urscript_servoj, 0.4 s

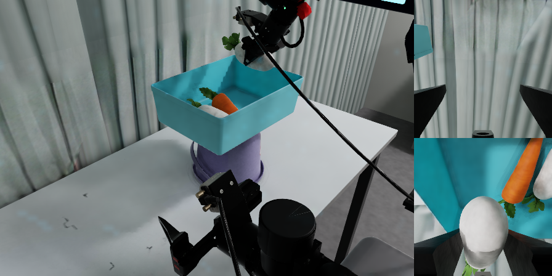R joints 12 112 117 -63 6 10, 479 -169 327, 53 0 -85, 0 100 0, 44. L joints 2 3 1 1 -1 -3, 246 264 261, 100 5 -3, -5 100 -6, 96. Camera -70 522 648, 61 -58 -54, -69 -72 -1
servoj([0.2024, 1.9632, 2.0417, -1.0959, 0.1042, 0.1828]) # right
rq_move(140) # right
servoj([0.0313, 0.0490, 0.0095, 0.0106, -0.0159, -0.0562]) # left
rq_move(1) # left

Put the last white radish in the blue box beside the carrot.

servoj([0.2307, 1.9879, 1.8782, -0.9828, 0.1673, 0.1863]) # right
rq_move(175) # right
rq_move(0) # left
